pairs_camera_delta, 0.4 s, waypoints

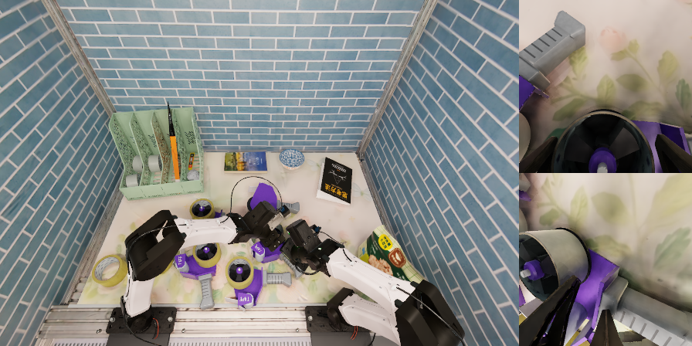R 100 279 843, -30 28 91, 70 72 1, 0. L 60 217 896, 52 23 82, 55 64 -53, 90. Camera 880, 1 -64 -77

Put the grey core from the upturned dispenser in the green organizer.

R: position x=+15 y=+28 z=+3 rotation rx=-4.4 ry=+3.0 rz=-2.2 | L: position x=+0 y=+8 z=+11 rotation rx=-0.6 ry=-0.5 rz=+0.7 grip=-21
